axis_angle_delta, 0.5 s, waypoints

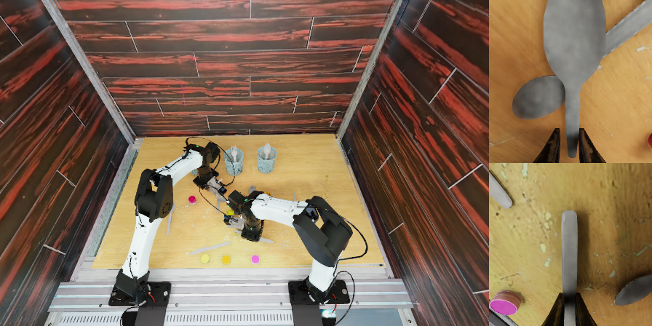R 194 -90 29, -4 -3 -100, 95 -31 -3, 11. L 427 111 13, 0 0 -100, -77 64 0, 18. Camera -114 -63 881, 62 1 -78, -1 -100 -1

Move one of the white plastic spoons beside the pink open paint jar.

right position: 0.5 0.2 -1.2; rotation: 0.54 -0.78 0.32 2.0; gripper: 0.6
left position: -0.4 0.1 -0.5; rotation: 0.45 0.84 0.30 1.1; gripper: 0.1
